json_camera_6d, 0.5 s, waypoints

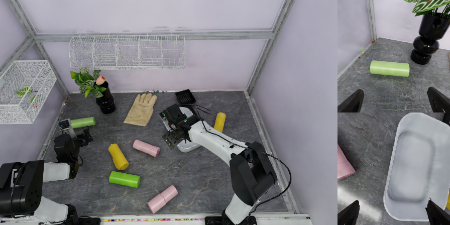R 34 101 873, -10 20 98, 77 -61 20, 85. L -434 85 904, -24 -56 80, 96 -26 11, 92. Camera 871, -1 -63 -77
{"right": {"position": [0.034, 0.101, 0.873], "rotation": [-0.634, -0.768, 0.089, 0.767, -0.609, 0.201], "gripper": 0.085}, "left": {"position": [-0.434, 0.085, 0.904], "rotation": [-0.151, -0.789, -0.596, 0.959, -0.263, 0.106], "gripper": 0.092}}

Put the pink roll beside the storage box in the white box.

{"right": {"position": [-0.081, 0.127, 0.869], "rotation": [-0.886, -0.464, 0.004, 0.378, -0.717, 0.585], "gripper": 0.083}, "left": {"position": [-0.434, 0.085, 0.904], "rotation": [-0.151, -0.789, -0.596, 0.959, -0.263, 0.106], "gripper": 0.092}}
